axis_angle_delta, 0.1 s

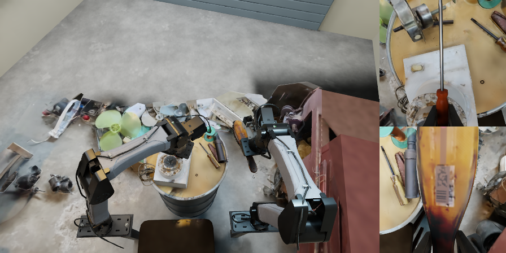R 247 -274 139, 23 11 -97, 18 -98 -7, 31. L 248 2 149, 24 5 -97, -36 -92 -14, 13. Camera -110 -46 925, 52 0 -86, -2 -100 -2

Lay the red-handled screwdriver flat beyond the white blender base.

right rotation: -0.33 -0.10 0.94 0.1; gripper: 0.0
left position: 1.6 2.9 2.3; rotation: -0.82 -0.03 -0.57 6.2; gripper: 0.0
